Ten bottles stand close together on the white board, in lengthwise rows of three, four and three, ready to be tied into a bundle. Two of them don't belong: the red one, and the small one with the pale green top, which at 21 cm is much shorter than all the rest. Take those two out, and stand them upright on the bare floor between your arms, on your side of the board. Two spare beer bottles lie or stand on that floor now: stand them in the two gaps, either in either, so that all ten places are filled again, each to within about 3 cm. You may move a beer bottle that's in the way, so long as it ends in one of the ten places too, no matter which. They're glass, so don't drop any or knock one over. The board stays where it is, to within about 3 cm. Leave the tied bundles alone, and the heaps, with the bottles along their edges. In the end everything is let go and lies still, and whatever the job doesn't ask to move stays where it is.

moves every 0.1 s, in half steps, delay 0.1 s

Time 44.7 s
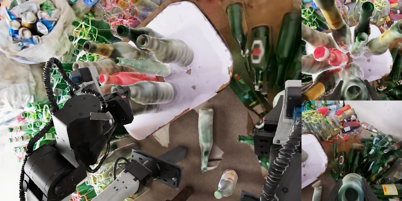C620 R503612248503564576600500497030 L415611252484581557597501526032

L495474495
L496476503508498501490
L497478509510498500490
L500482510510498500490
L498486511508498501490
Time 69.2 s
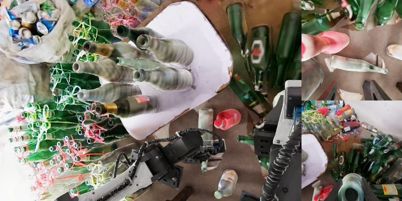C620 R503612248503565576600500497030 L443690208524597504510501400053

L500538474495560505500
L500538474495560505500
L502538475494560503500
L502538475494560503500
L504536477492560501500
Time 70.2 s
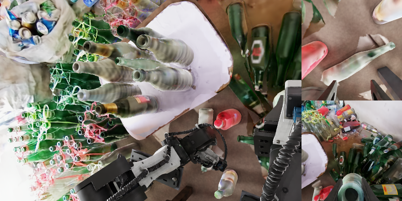C620 R503612248503565576600500497030 L438707200508599485447492415053

L490532467490560500500
L484528462486560500500
L477526459484558503500
L472522456483556505500
L470520452481554505500
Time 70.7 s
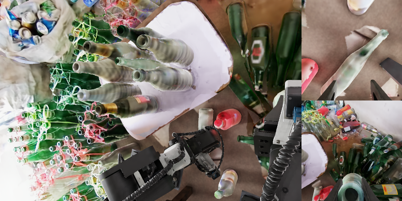C620 R503612248503565576600500497030 L434714195498598479419486443053

L469520450477552508500
L467518449473550509500
L477510461479536506500
L479508459479532508500
L479508459479528508500
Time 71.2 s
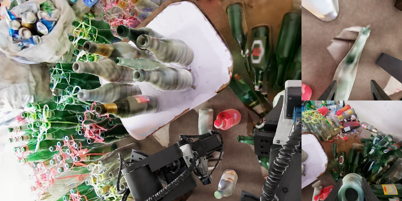C620 R503612248503565576600500497030 L430719189489596473408480467053

L478510455477528510500
L477504459479522510500
L484502464481518507500
L487500468483516507500
L488502467483514509500
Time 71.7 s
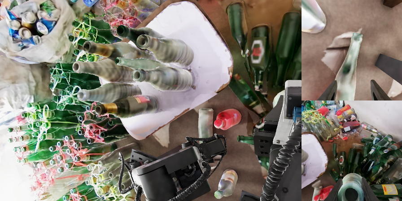C620 R503612248503565576600500497030 L429722185484594470404478484053

L490502467485514509500
L488502467485512509500
L485498472486508511500
L482494477488504510500
L480492479488502510500
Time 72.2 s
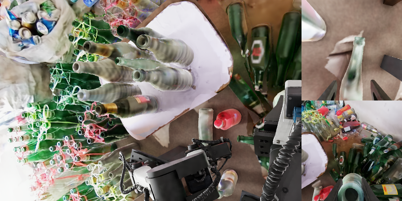C620 R503612248503565576600500497030 L432724184483594469403479491053

L478490477488500512500
L476490478488500512500
L476490478488500512500
L474490480490500512500
L477490484492500512500
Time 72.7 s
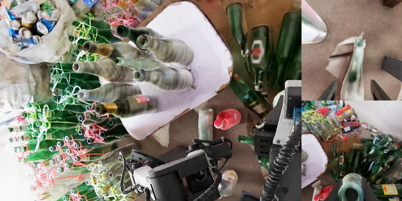C620 R503612248503565576600500497030 L432724183482593467403479492053

L480492487494500511500
L483494493495500509500
L489496496
L494498499
hold
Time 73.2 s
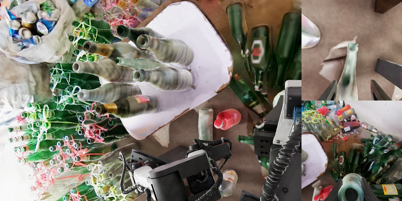C620 R503612248503565576600500497030 L429723181478591464404474493053

hold
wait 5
L500514488496504499500
L499528472490510500500
L497544458484510499500
L502548453483510495500
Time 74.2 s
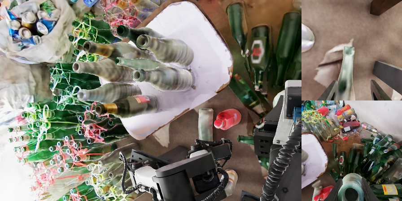C620 R503612248503565576600500497030 L426726177472588461405469498053

L512544462484504490500
L517540471488502490495
L521536478492500487495
L517532483496498488500
L513526484496498490500
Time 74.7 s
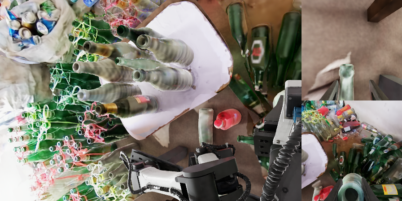C620 R503612248503565576600500497030 L425733172471585455405469504049

L514520489499498492500
L517520491501496492500
L515520493501494494500
L511520492501494494500
L511522492501494494500
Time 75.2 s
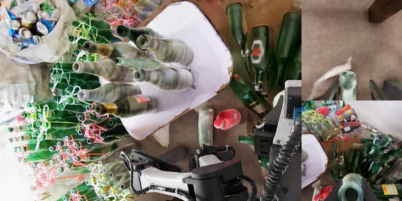C620 R503612248503565576600500497030 L424736170471584454405471506049

L513516494501494494500
L515512495501494494495
L518508497501494494495
L516506497501496496493
L514506498501496496495
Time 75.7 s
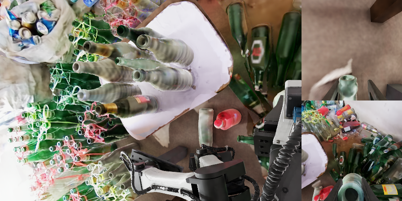C620 R503612248503565576600500497030 L424738169472584454404472506043

L514506498501496496500
L510504498
L506502499
L504500499
L500500500500498500495
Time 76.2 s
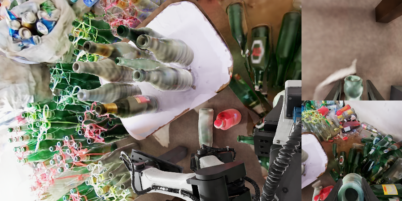C620 R503612248503565576600500497030 L426739169475585454404473504040

L498500500500500500495
L498500500500500502490
L498498500500500502490
L498498500500500502490
L498498500500500502490
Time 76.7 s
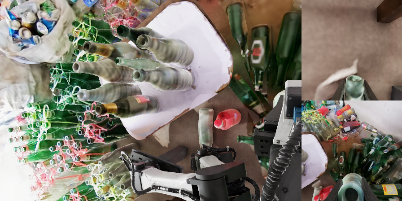C620 R503612248503565576600500497030 L426739169475585454404474503026

L498498500500500502490
L498498500500500500495
L498498500500500500495
L498498500500500502495
L498498500500500502505
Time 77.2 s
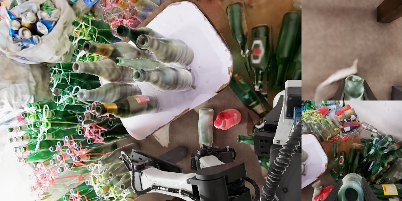C620 R503612248503565576600500497030 L426739169475585454404474503026

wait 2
L490472504500504510500
L483446507499506520500
L484420513500512524500
L485406519502516524500
L481402521504520524500
L473400523504522526500
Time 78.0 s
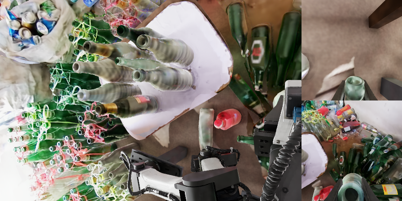C620 R503612248503565576600500497030 L428729170469583454405468506026

L476396516504520524500
L484394511501518520500
L499394504502514514500
L508398501502510510500
L520402501503502506500
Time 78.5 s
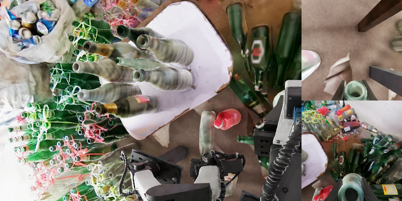C620 R503612248503565576600500497030 L432712171463582456407465512026

L529406501504496501500
L540410510505486495500
L545412513506480489500
L540420524506474487500
L534430535508470487500
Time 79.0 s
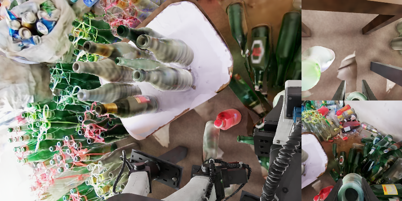C620 R503612248503565576600500497030 L441697172472586457404473509026

L524444547508466487500
L517454552508466488500
L505466556508468488500
L497474555509468490500
L489480557511468492500
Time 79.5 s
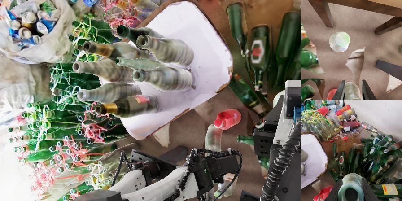C620 R503612248503565576600500497030 L446688181493590456402485485026

L489482559511468490500
L487482559512468490500
L486484561514468489500
L484484560515470491500
L484486560515468491500
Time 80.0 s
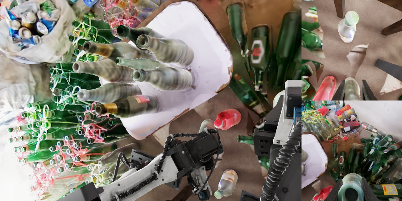C620 R503612248503565576600500497030 L443686189506591458407489465026

L480486560515468493500
L473488557515468493500
L467490558515468495500
L463492557515470495500
L459496558516472497500
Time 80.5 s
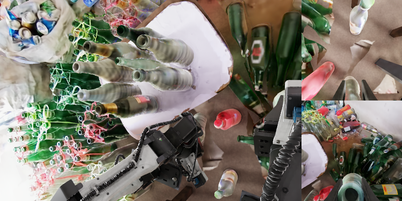C620 R503612248503565576600500497030 L438684198518592465419494442026

L457498556516474497500
L468498542514486500500
L474498537514492500500
L476498536512496500500
L481486532512498498500
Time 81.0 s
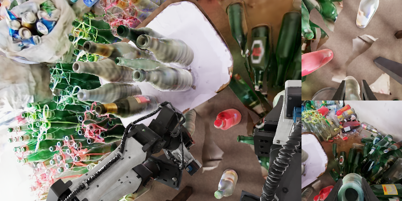C620 R503612248503565576600500497030 L431684205525592471431495428026

L488474526512502500500
L495458519512506500500
L500448522512506500500
L500456526512504500500
L500472526512504500500
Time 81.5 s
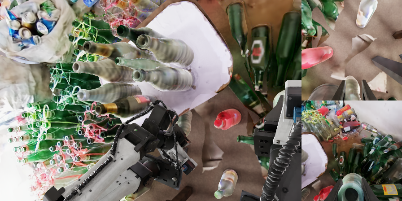C620 R503612248503565576600500497030 L430680205525592471432495427026

L498484523512504500500
L500488522512506500500
L500488524514506498500
L500488526514506498500
L502488526514504498500
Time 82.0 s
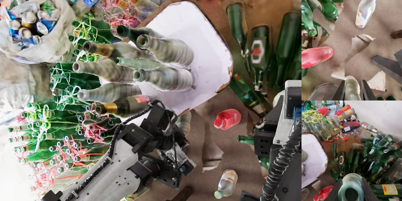C620 R503612248503565576600500497030 L429678205524592471432495427026

L502492524510502498500
L502496514506500499500
L501500506
hold
hold
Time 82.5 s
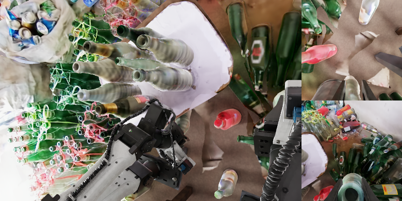C620 R503612248503565576600500497030 L429677208525594475431499428026

hold
L513490492497494494500
L526480484494488487500
L540466473487478480500
L550454461480468475500
L556442456473460474500
L556434456471454472500
L551426467471450472500
